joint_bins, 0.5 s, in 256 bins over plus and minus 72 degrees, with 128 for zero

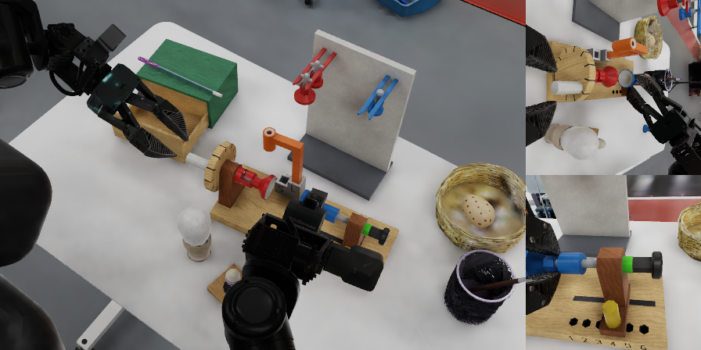R joints -17 -26 47 -111 -114 -39 -50, 522 -67 99, 71 21 -67, -66 -10 -74, 19. L joints -57 63 -79 -82 47 -7 -53, 468 184 137, 11 -84 -53, -99 -14 1, 35. Camera 18 -325 967, 47 34 -81, 59 -81 0

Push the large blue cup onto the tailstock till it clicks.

128 128 128 128 128 128 128 16 128 128 128 128 128 128 128 97
